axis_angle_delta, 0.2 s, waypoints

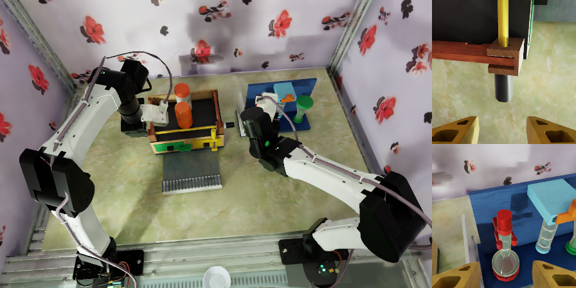R 373 -182 212, 91 -21 -34, -22 -97 0, 34. L 368 202 181, 21 7 -98, -98 -5 -21, 33. Camera -117 -19 841, 52 -2 -85, -7 -100 -2

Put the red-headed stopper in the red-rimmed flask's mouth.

done
